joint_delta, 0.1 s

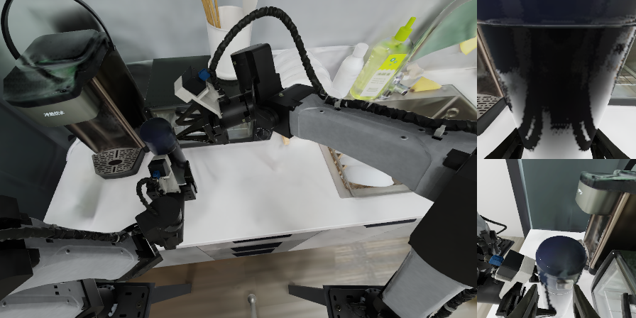R joints 38 114 93 -9 -59 -28, 319 118 249, -17 95 -25, 98 19 4, 36. L joints -50 95 15 68 -58 -11, 304 170 114, 98 15 -12, 15 -99 1, 64. Camera 54 -5 563, 52 1 -85, 1 -100 -1

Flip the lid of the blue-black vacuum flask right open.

R525538524522535532499 L500500500500500500486
